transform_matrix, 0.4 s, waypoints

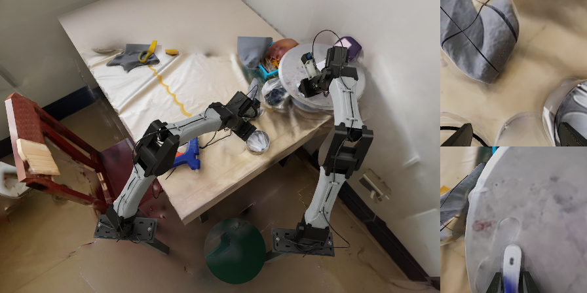R 539 -303 164, 49 28 -83, 48 -88 -1, 21. L 419 -88 51, 38 -35 -86, -69 -73 -1, 82. Camera -143 -31 956, 46 3 -89, 7 -100 0
right matrix: 0.727 0.479 0.492 0.539 0.392 -0.878 0.275 -0.303 0.564 -0.007 -0.826 0.164; gripper: 0.021
left matrix: 0.619 -0.688 0.379 0.419 -0.593 -0.726 -0.349 -0.088 0.515 -0.008 -0.857 0.051; gripper: 0.082

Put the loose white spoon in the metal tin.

right matrix: 0.779 0.445 0.441 0.522 0.378 -0.895 0.236 -0.300 0.500 -0.017 -0.866 0.190; gripper: 0.016
left matrix: 0.839 -0.381 0.390 0.385 -0.319 -0.923 -0.216 -0.011 0.442 0.057 -0.895 0.113
